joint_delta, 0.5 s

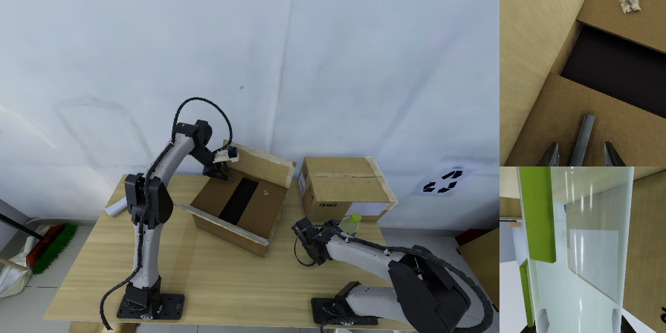R joints 34 75 28 -37 77 -96, 235 -351 121, 56 -80 -23, 82 57 -1, 53. L joints -14 127 128 -82 36 73, 417 102 189, -2 -61 -80, -100 1 2, 39. Camera -109 11 810, 68 0 -74, 2 -100 2

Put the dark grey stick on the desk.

R500500500500500500485 L500485436553503500501
